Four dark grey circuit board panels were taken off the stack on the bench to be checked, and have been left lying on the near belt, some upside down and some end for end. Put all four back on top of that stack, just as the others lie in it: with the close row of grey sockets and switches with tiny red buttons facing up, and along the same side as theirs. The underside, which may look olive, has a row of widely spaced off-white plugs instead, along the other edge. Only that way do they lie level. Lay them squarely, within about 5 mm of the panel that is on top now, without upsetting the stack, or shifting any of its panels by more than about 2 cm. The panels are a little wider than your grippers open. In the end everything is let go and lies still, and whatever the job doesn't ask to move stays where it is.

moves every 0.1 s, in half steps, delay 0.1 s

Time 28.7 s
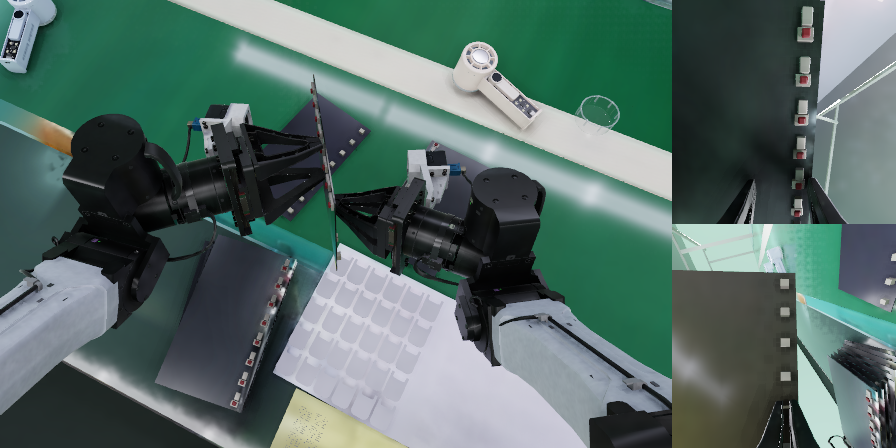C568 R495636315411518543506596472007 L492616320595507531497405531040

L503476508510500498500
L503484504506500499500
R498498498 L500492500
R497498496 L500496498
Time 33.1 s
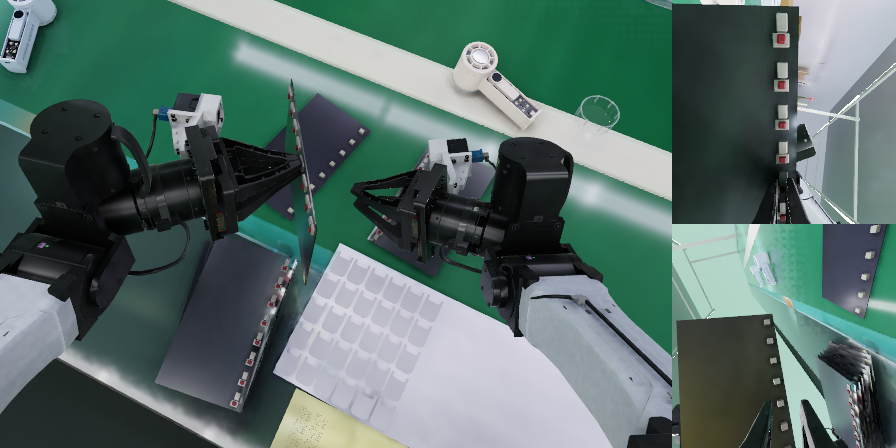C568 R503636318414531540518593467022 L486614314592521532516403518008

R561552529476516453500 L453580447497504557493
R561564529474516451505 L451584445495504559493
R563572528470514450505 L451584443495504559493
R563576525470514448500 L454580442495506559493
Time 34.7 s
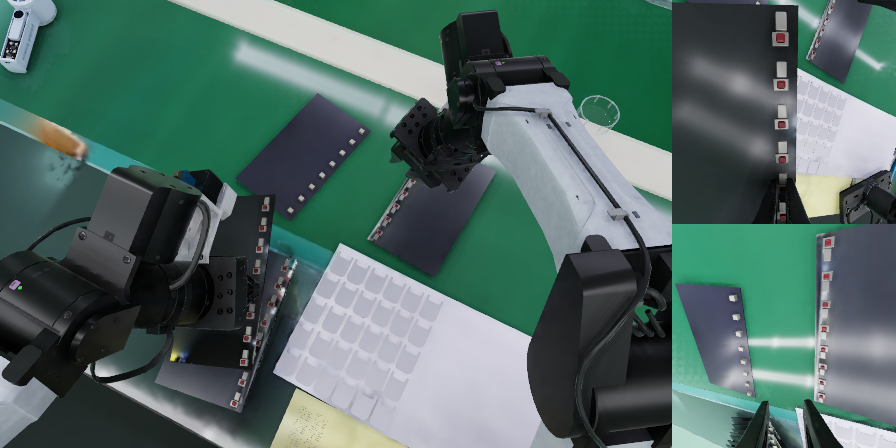C568 R519656337470594518575535444026 L473639289539589525592464483008

R546550487476498461500 L455552471492508542493
R546546487476500463500 L455554471492506542493
R544544495478498465500 L459558468490508542493
R541540490480500473500 L459554472487504534493
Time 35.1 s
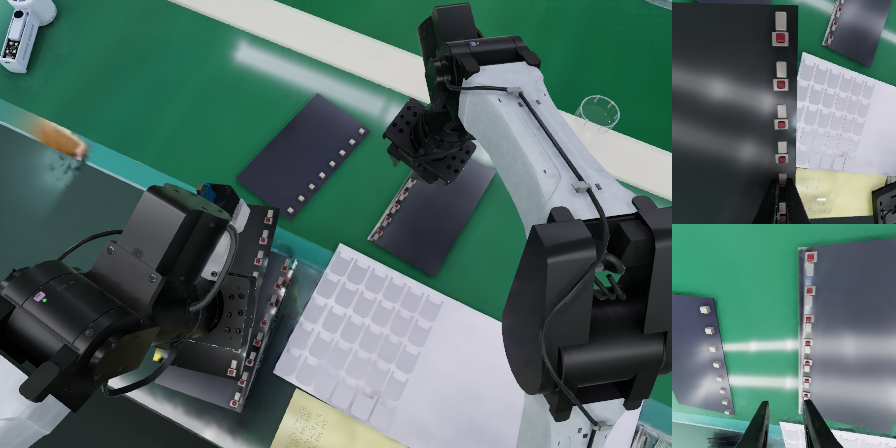C568 R520660339482598511581521445026 L472641287528592526594478475008

R542538485480500475500 L456554475487502532493
R540534486482500475500 L455554473487502532493
R539536490481500473500 L459556470485504533493
R537538488481498473500 L459558470485504535493
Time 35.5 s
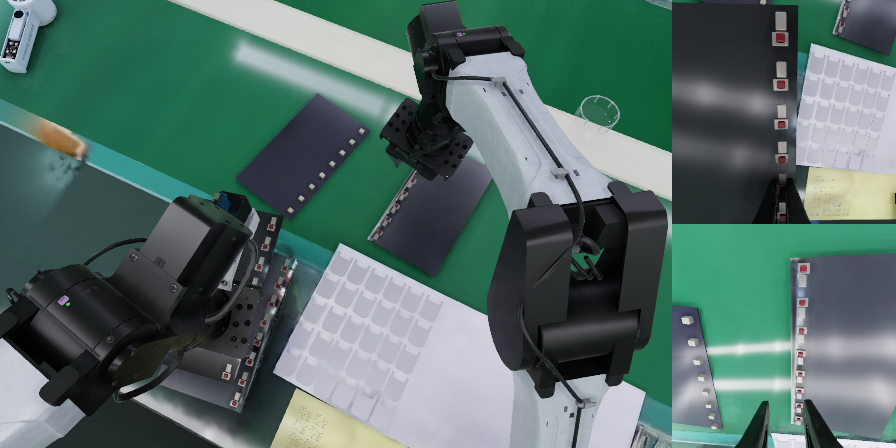C568 R522662339489599506583513446026 L471643287521594527595487471008

R536540486481498473500 L457556470485504535493
R538534484482500476500 L457550472487502530493
R536528484485502480500 L457544474486498525493
R534522486487502484500 L458540476485496523493
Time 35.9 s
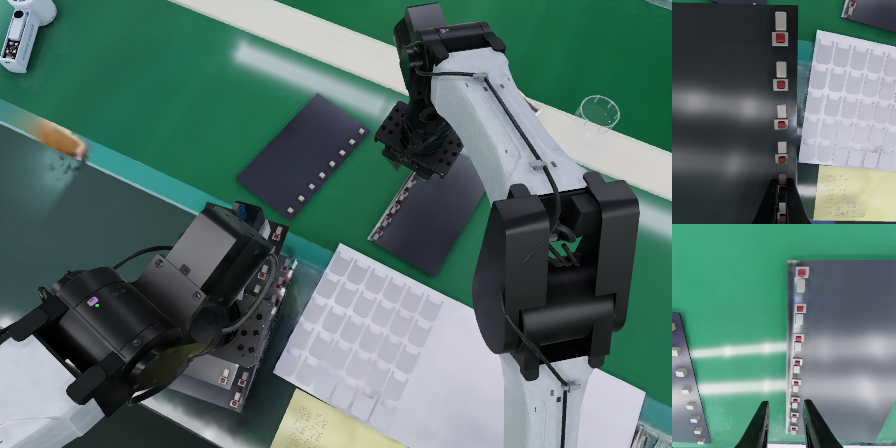C568 R522664339495600502585506447026 L471646286515595526594494468008

R534522486490504485500 L460538476485496521493
R532522487490504487500 L462538476485496519493
R530522487490504487500 L462536476485496519493
R526520488490504489500 L466532479486496514493
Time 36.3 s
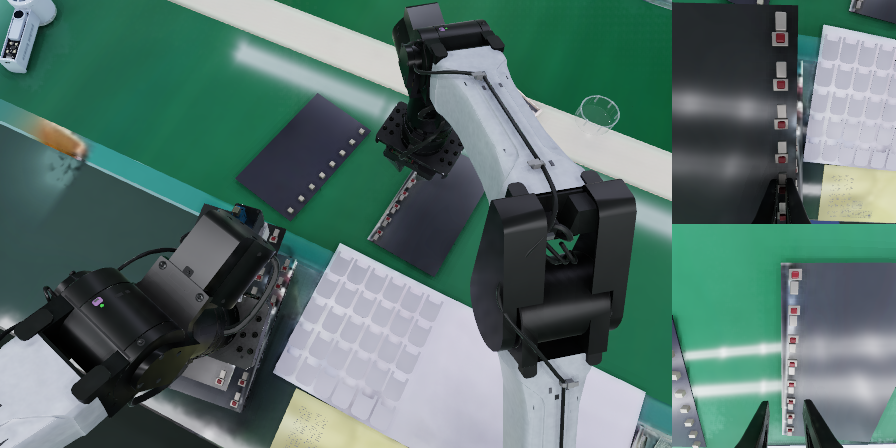C568 R524665339498600501585502447026 L469648284511596524595497468008

R521514493493502493500 L477518485491498509493
R514504496 L487508494497498505493
R506496501 L494500501
R505496503
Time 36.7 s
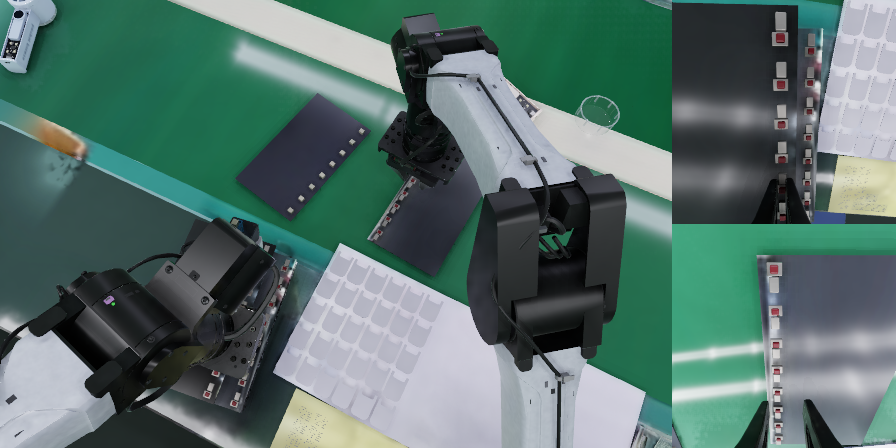C568 R525667337501600497585497447026 L466651282507598520595500468008

R503496504
R502496502
hold
hold
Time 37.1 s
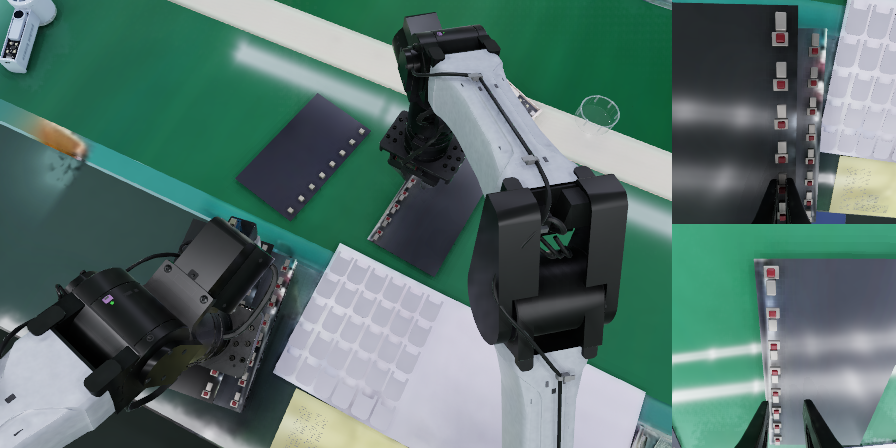C568 R526667337501600497585497447026 L466651283506598520595500469008

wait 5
R499508508504500501500 L517500495
R498518514505500503500 L531502491499498496493
R498520514505502503500 L533502491
R498528512505502503500 L535504492
R496536511 L532504497501496496493
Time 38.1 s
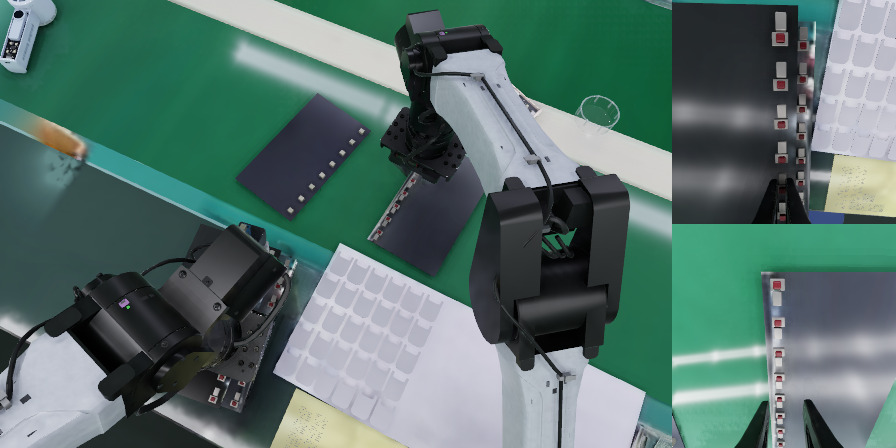C568 R526668339500600500585500447026 L469652281506598519595500468008

R495538507 L526502500501496496493
R497536505 L518506501
R496540501 L513508504
R497542496 L511512502
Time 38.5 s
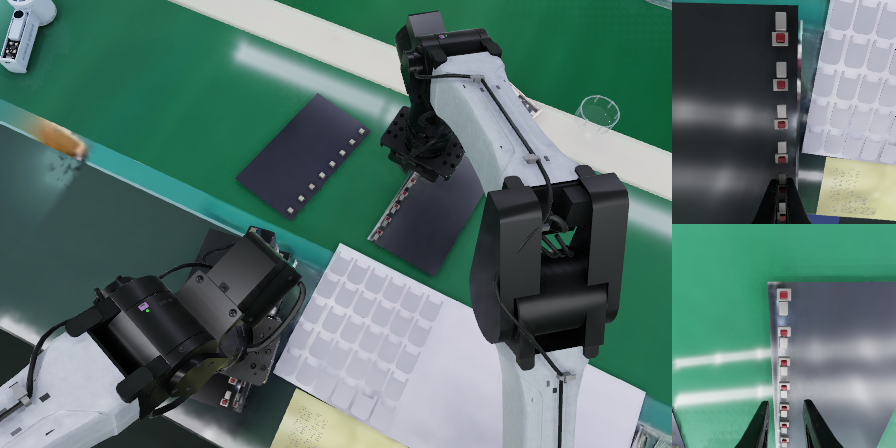C568 R526669341500600502585501447026 L471653281508598519595499470008

R497538494 L508518499
R497534494 L506522497
R499530494 L506518497
R499528494 L506512499
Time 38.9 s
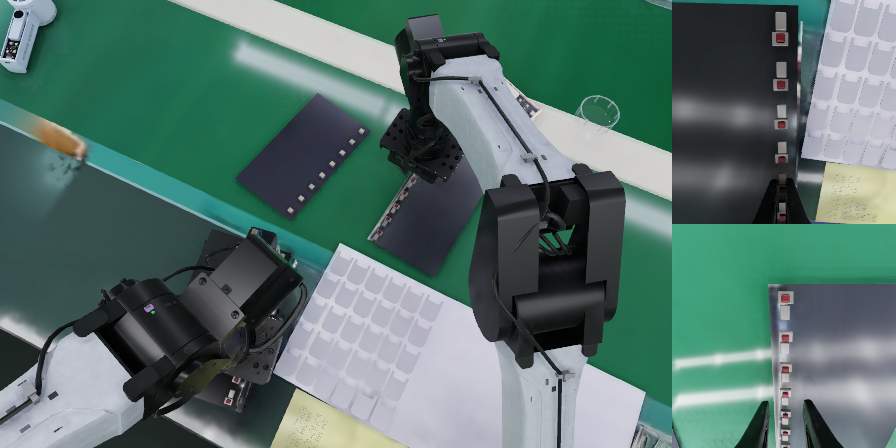C568 R526670341500600502585501447026 L471655281508598519595499470008

R497530492 L506506499
R499530492 L506504499
R499526492 L506504497
R497516496 L505504495
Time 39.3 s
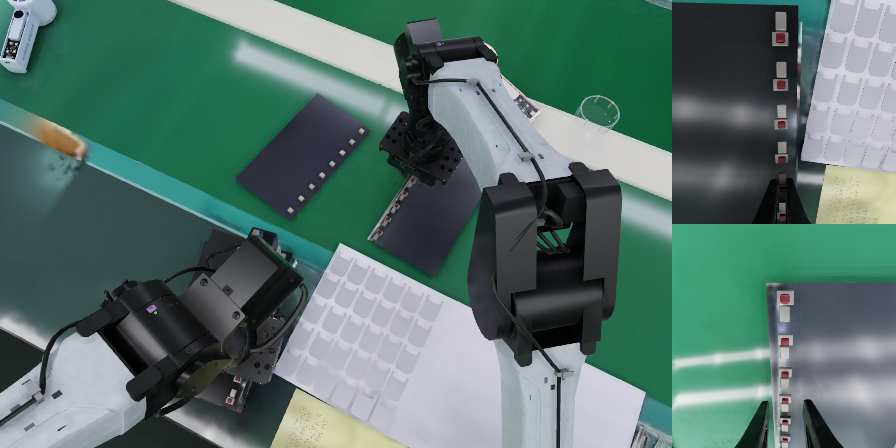C568 R526673340500600500585500447026 L472655281508598520595498470008

L503504495
hold
hold
hold
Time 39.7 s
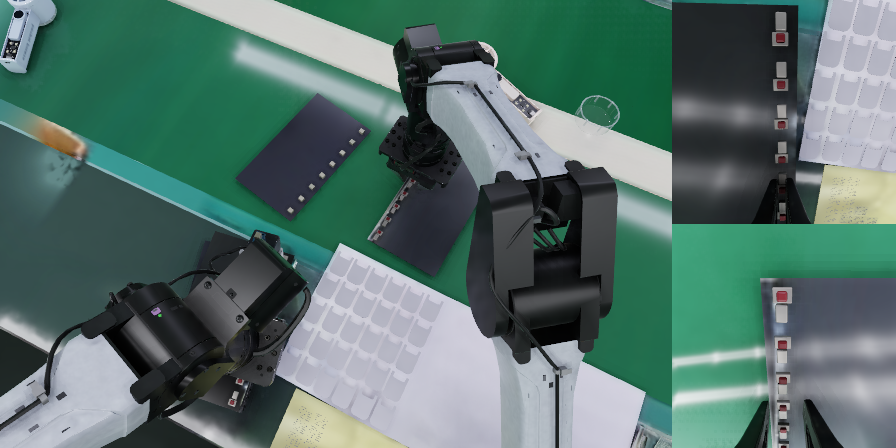C568 R526674340500600500585500447026 L472656281508598520595498470008

hold
R500500500500500502474 L500498500500500500514
R500500500500500502474 L500494500500500500508
R500500502502500502490 L500488500500500500512
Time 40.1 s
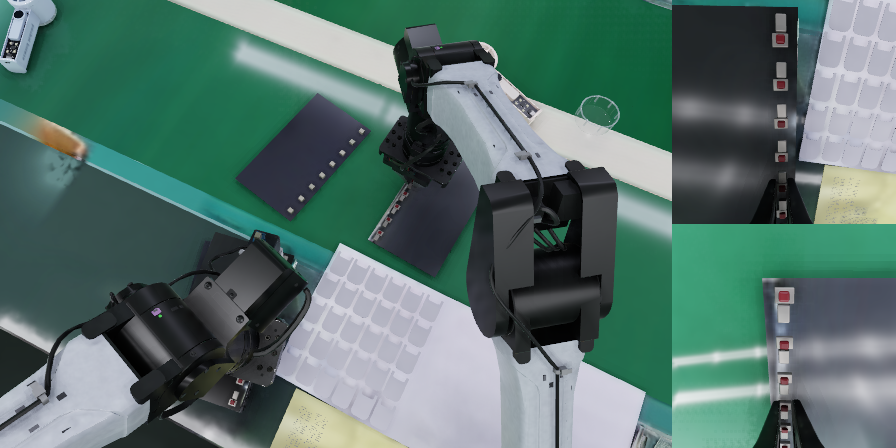C568 R525674340499600500584501446008 L472656281508598520595498470018

R502500500500500500494 L500482500
R502500498500500500494 L500476500
R502500498500500500494 L502474502
L502476502
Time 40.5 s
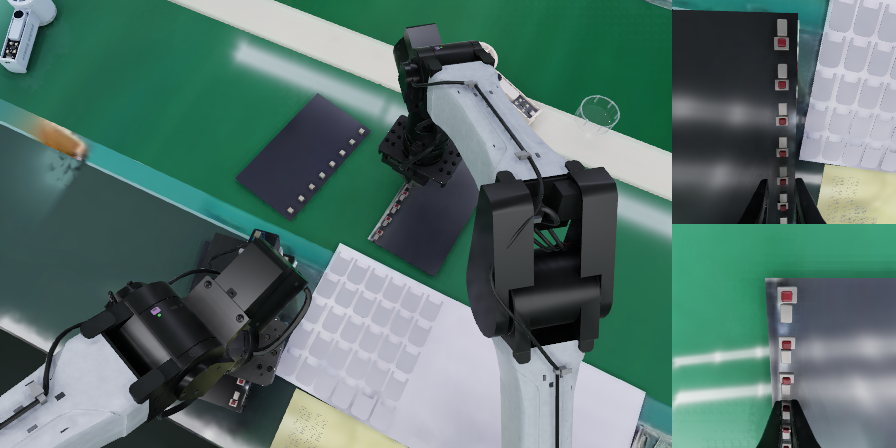C568 R525674340499600500584501446007 L472655281507598520595499470021

L502482500
L502484500
L502486502
L502484502
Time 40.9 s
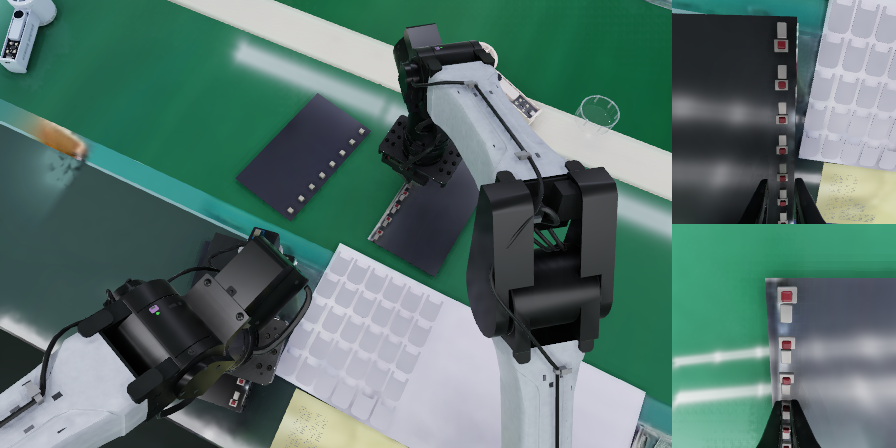C568 R525674340499600500584501446007 L472654281507598520595499470021

L502484502
L502486502
L502490502
L500494500
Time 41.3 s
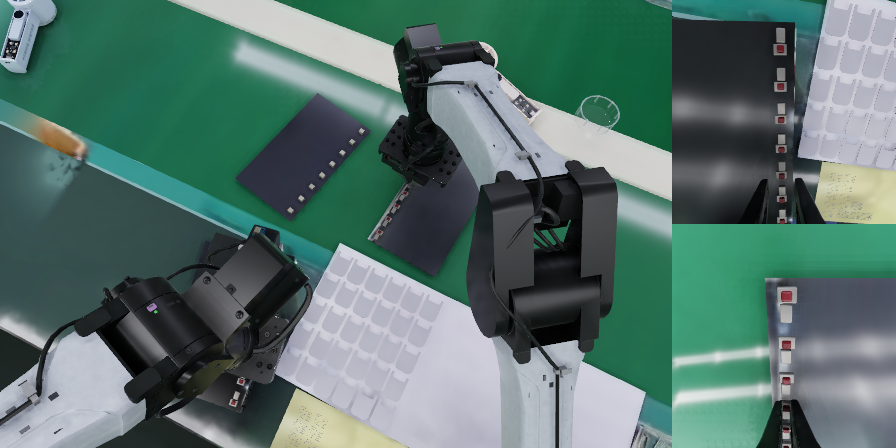C568 R525674340499600500584501446007 L472653281508598520595499470021

hold
hold
hold
hold
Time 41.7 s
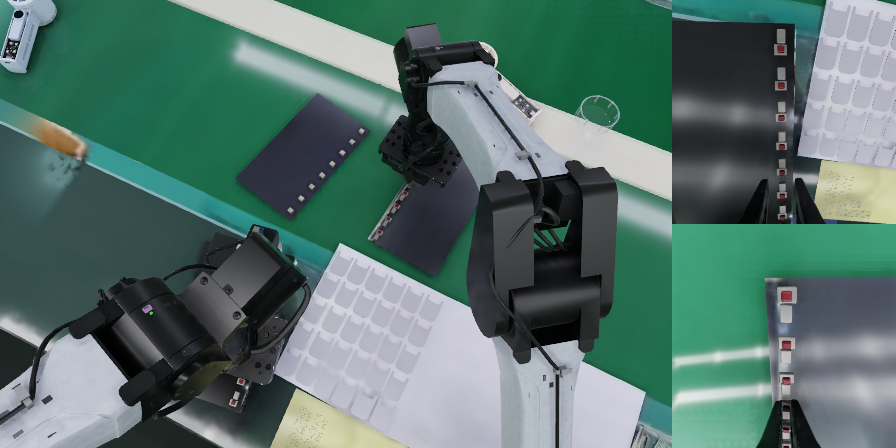C568 R525674340499600500584501446007 L472652281508598520595499470021

hold
hold
R500462500 L502476500
R498424502502500500494 L502450500
R496416503504492499494 L489444508502498500500
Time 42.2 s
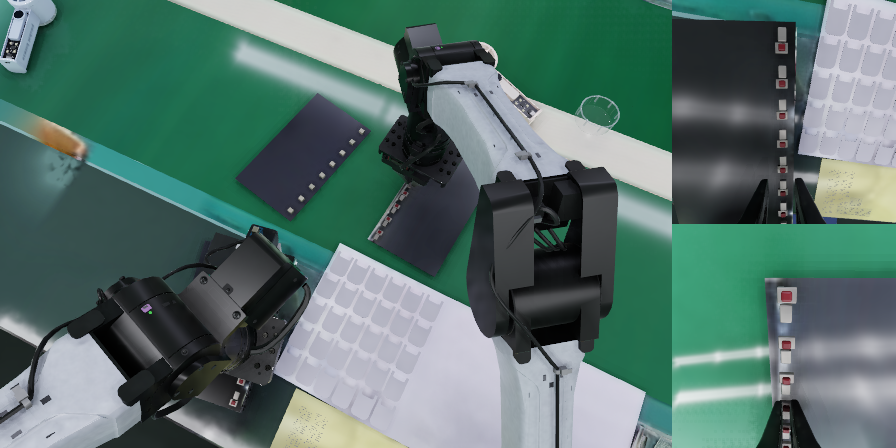C568 R525672340499600500584501446007 L472649281508598520595498470021

R496422499502484500494 L471454511502498502500
R493434483500468498494 L441474513503500508500
R489428480500456498494 L423480522504500512500
R490434485502462500494 L440486520504504512500
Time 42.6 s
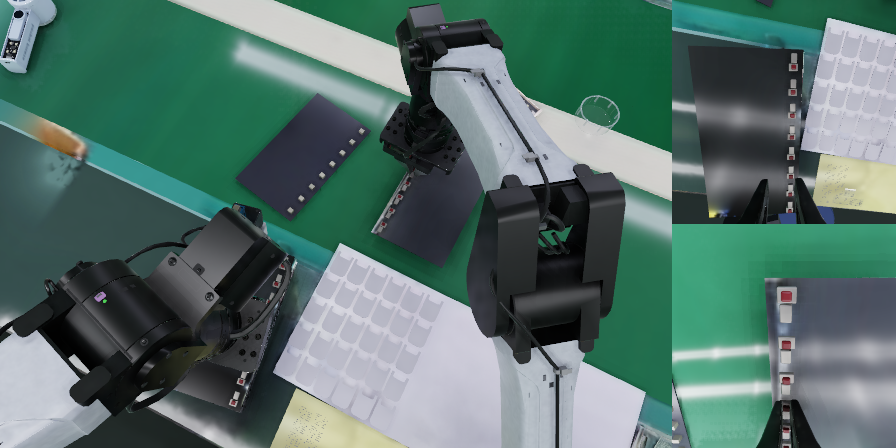C568 R525667340499600499589500454007 L467642284508597524596499473021

R488424488504460501494 L439488524506506511500
R481418485506454501494 L434490531508506513500
R480422487506460501494 L442492527507504509500
R473416482508456501494 L438492528510506511505
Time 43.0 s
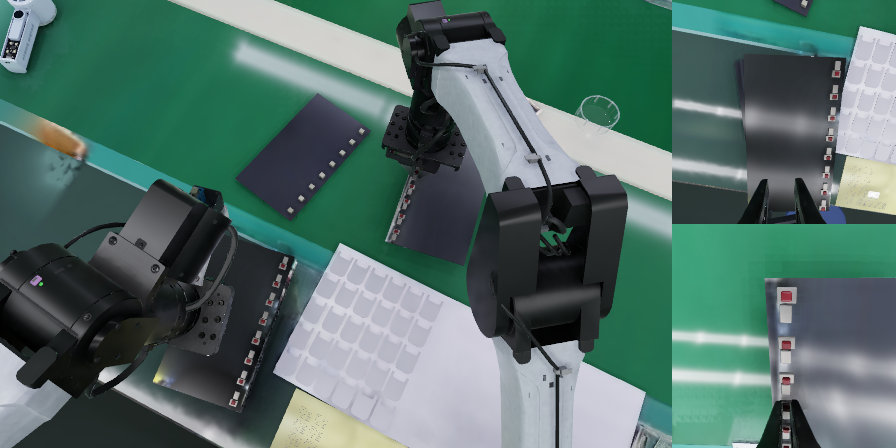C568 R525664338499600496596500470007 L457640289504596527597503475021

R468412479511452502494 L434496531508508511505
R473416482511460502494 L444500527506506511500
R472418478509456503494 L440502530508506511500
R471426470506454501494 L437502534510508511500
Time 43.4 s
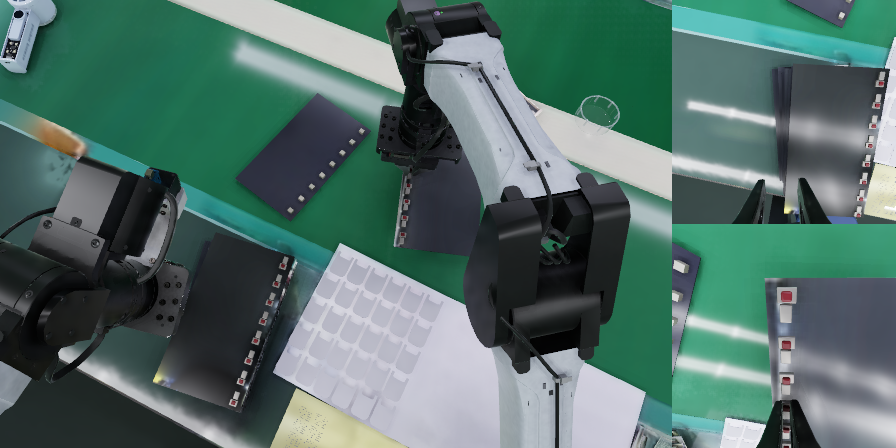C568 R522659337499600497599501488007 L448639292500596530596508474026

R476434473506460501494 L446502531509506509500
R471432470506456501494 L442504533509508509500
R470430466506452501494 L439508536509510509500
R475438470506460501494 L448508530507508507500
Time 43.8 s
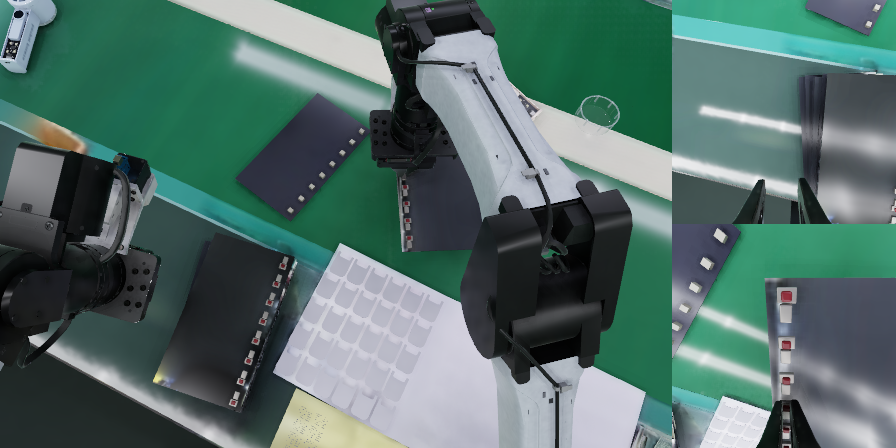C568 R519655334499600497600501507007 L437638297496594534596513476026

R472440464504458501494 L446510533507508507500
R470442462504454501494 L445510537509510507500
R475446468504460501494 L453512534507508505500
R470444464506456501494 L447514539507508505500
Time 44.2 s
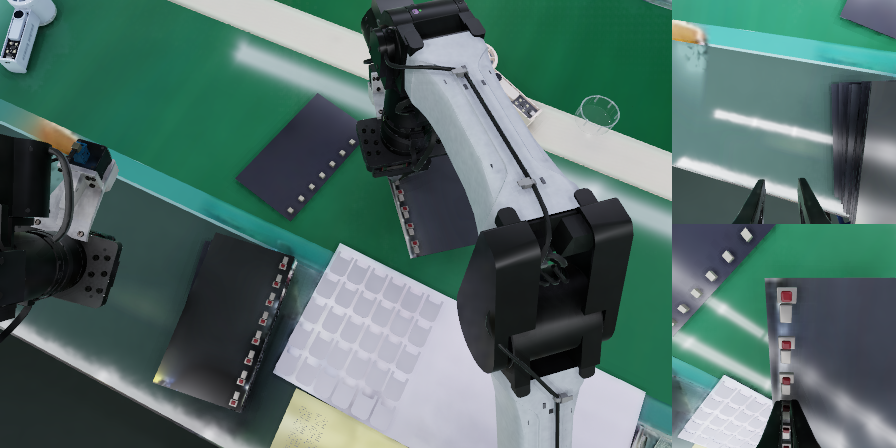C568 R515653331499600496597502526007 L426637302492592539596518478026

R469444460506454501494 L444516541507508505500
R474446466506460501494 L453514536507506505500
R470444466507458503494 L448510541509508505500
R470446464507454503494 L444506545511508506500
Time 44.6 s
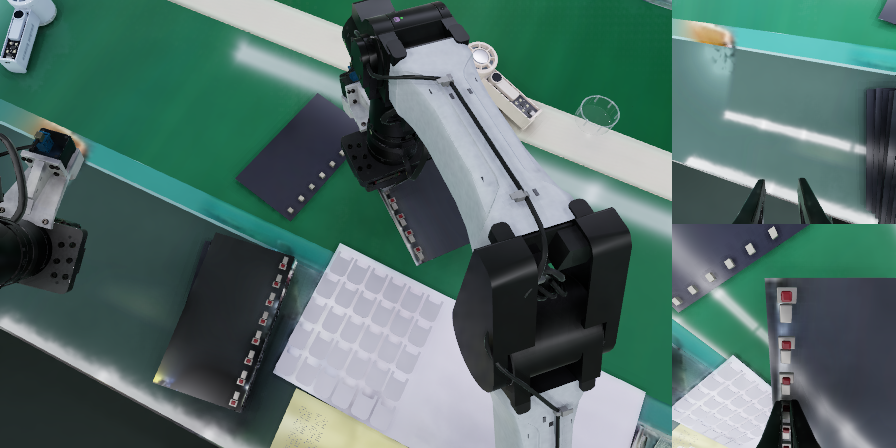C568 R512651327500600496590502543007 L418638305489591541595522478026

R477450467504460501494 L452508540509508505500
R472450464505456503494 L473504533507508503500
R467450461507452503494 L494498527508508501500
R464448453507446503494 L499496522506506499500
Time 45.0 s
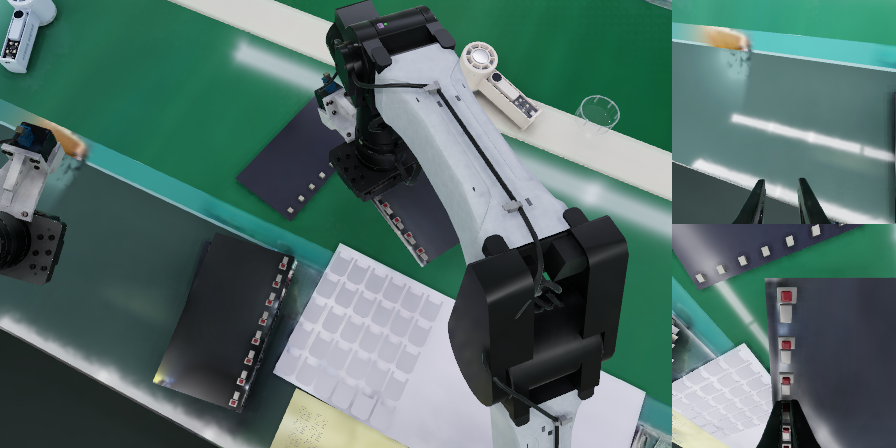C568 R508650323500600494581503559007 L412639308488590542594524477026

R460446452507442503494 L499498518506504499500
R459448456507440505494 L499498516
R463454455507440503494 L499500516
R464458453505440503494 L500502514
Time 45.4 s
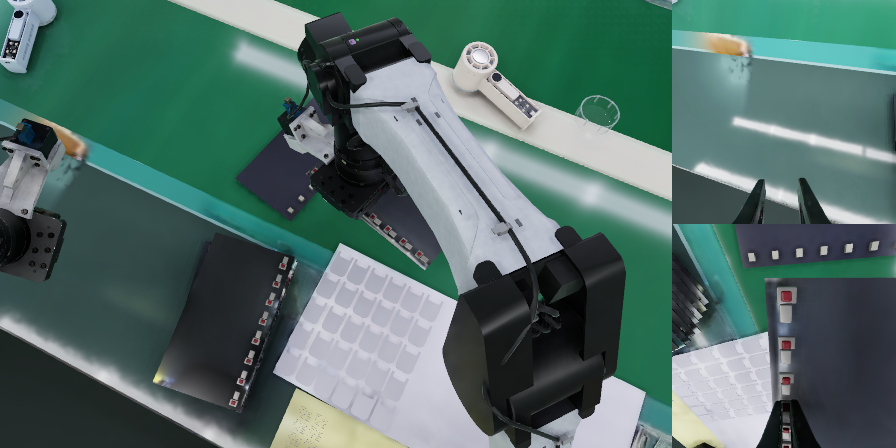C568 R502648318501600494562504578007 L412639309488589544594524476026

R462458453505438503494 L500500510
R463456455507438505494 L499498506
R463458455505438505494
R465458455505440505494
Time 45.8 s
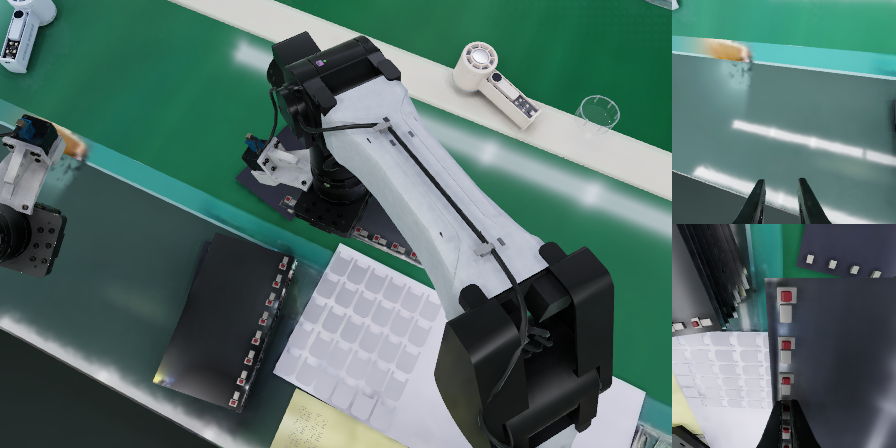C568 R497647312502600493538505592007 L412638311489589545594524476026

R463460455505440505494
R464462453505440505494
R462462453505440505494
R462462453505440505494
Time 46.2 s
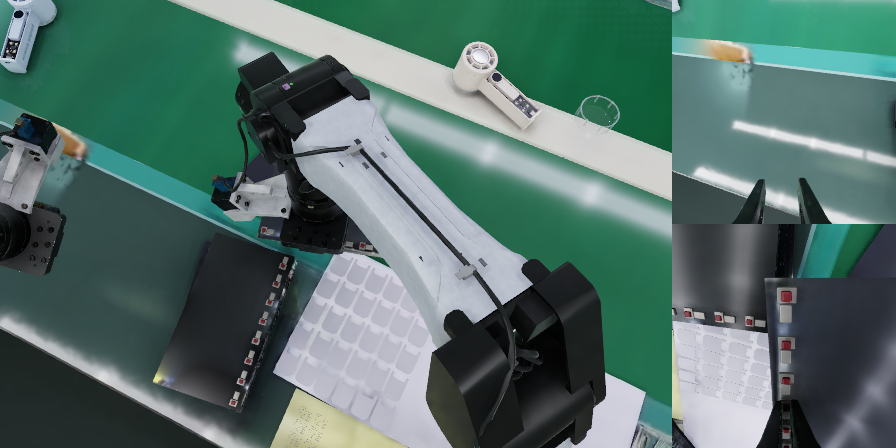C568 R491647306503600493511507599007 L412638311489589545594524476026

R463464455505440507494
R465466455505440505494
R465466455505440507494
R463468457505440507494
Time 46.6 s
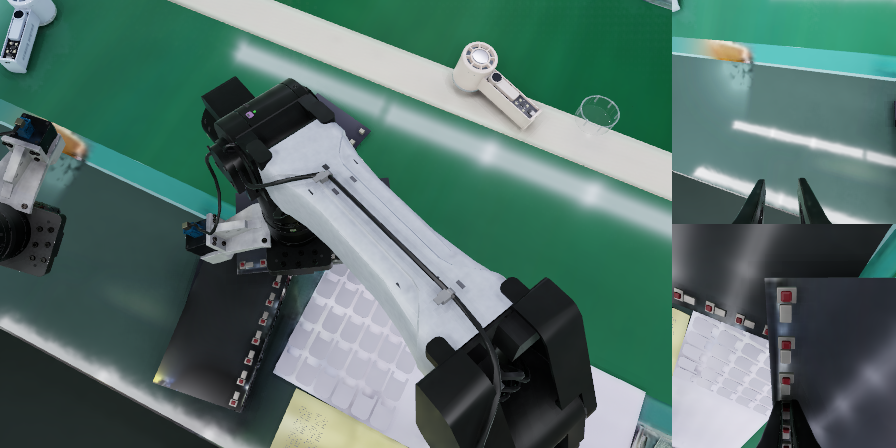C568 R486647300505600492484508598007 L412638311489589545594524476026

R465468455505440507494
R465468457505440507494
R465470457505440507494
R465470457505440507494
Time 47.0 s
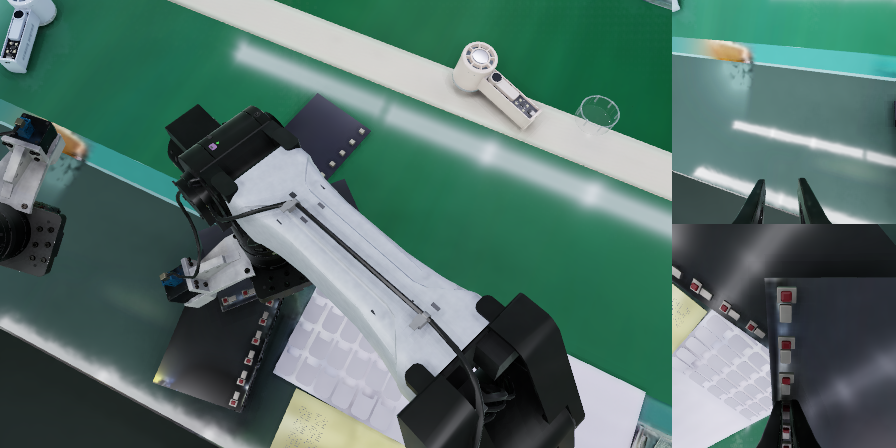C568 R480648295506600493457509590007 L412638311489589545594524476026

R465472457503440508494
R467472457503440508494
R467474457503440508494
R467478457503440506494
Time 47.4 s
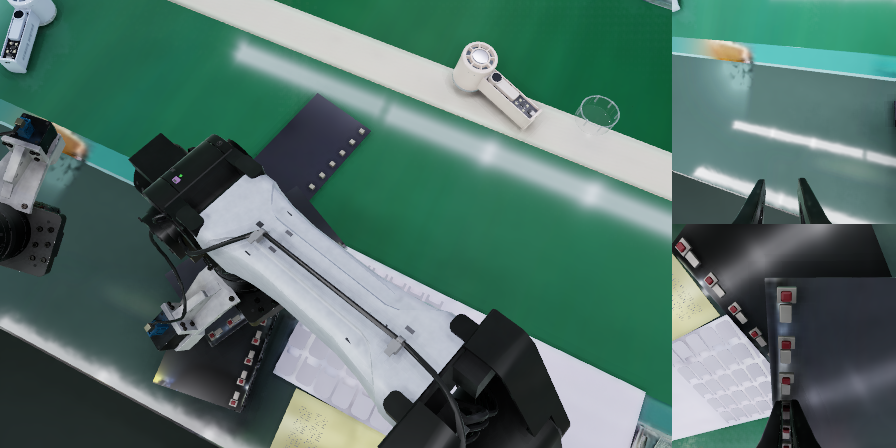C568 R474649289506600493434509575007 L412638311489589545594524476026

R467480457503440506494
R477478469503454506494
R481482473503458506494
R484484474501462504494
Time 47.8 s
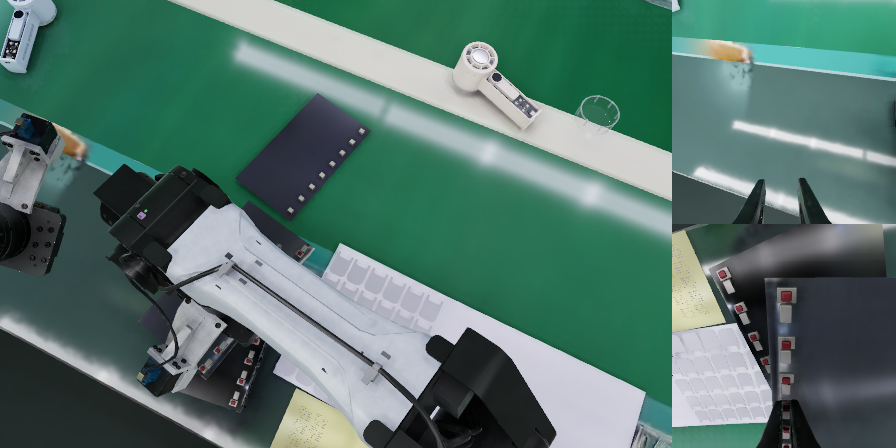C568 R470650285506600495419508557007 L412639311489589545594524476026

R483486470501462504494
R486484474501470504494
R488486478500474502494
R489488480500476502494
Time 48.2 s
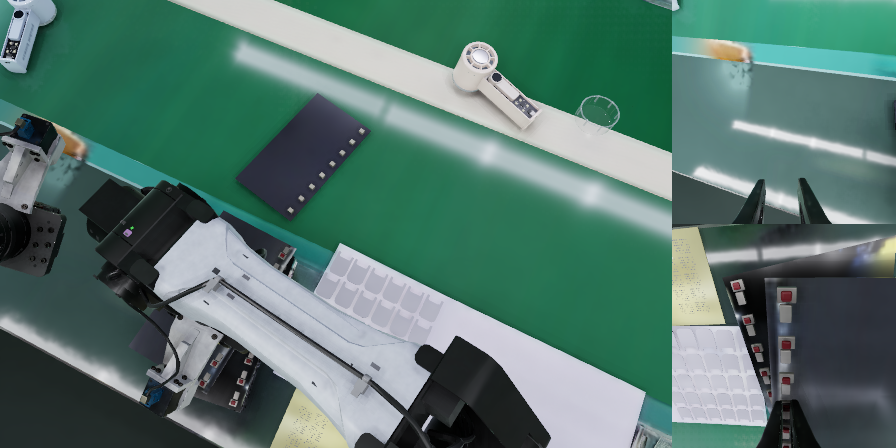C568 R468650282506600495411507546007 L412639311489589545594524476026

R488490478500474502494
R486492476500472502494
R488496476500472500494
R491494479500478500494
